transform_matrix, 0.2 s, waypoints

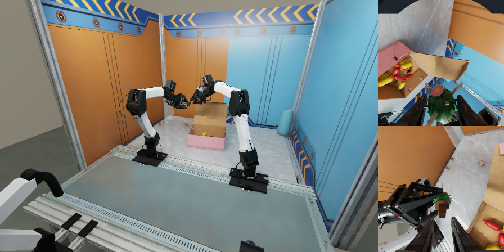R 328 141 302, 17 81 -56, 51 -56 -65, 29. L 337 196 268, 69 -49 -53, 63 7 77, 50. Camera -828 -270 634, 86 33 -39, 36 -93 0
right matrix: 0.843 0.511 0.170 0.328 0.175 -0.558 0.811 0.141 0.510 -0.654 -0.560 0.302; gripper: 0.029
left matrix: 0.337 0.635 0.695 0.337 0.870 0.073 -0.488 0.196 -0.361 0.769 -0.528 0.268; gripper: 0.050

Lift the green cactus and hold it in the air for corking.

right matrix: 0.860 0.479 0.176 0.332 0.149 -0.565 0.812 0.154 0.489 -0.672 -0.557 0.295; gripper: 0.028
left matrix: 0.337 0.636 0.694 0.337 0.870 0.072 -0.488 0.196 -0.361 0.768 -0.529 0.268; gripper: 0.007
